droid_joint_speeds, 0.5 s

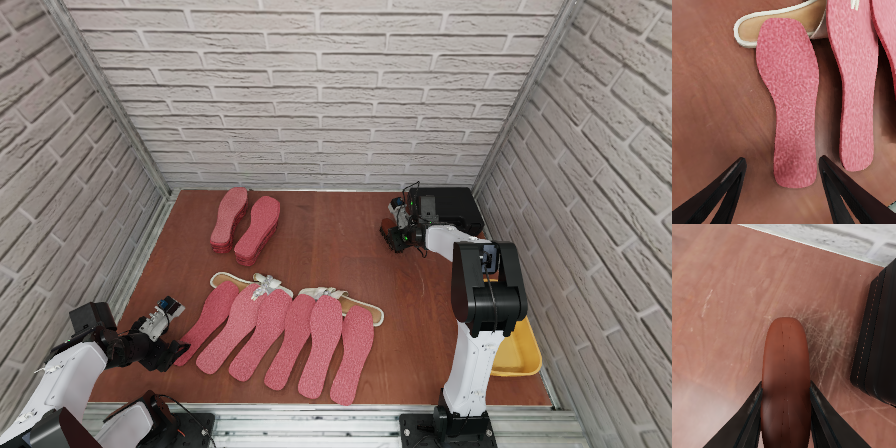R joints 2 119 77 -12 -12 -16, 511 -253 51, 57 23 -79, 37 -93 0, 43. L joints 35 59 24 -40 28 63, 187 339 49, 44 -25 -86, -52 -86 -2, 74. Camera -52 -57 802, 63 -1 -78, 0 -100 1

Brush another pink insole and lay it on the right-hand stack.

[0.00, 0.00, 0.00, 0.00, 0.00, 0.00, 0.70, 0.00, 0.02, 0.01, 0.01, 0.00, -0.01, 0.20]
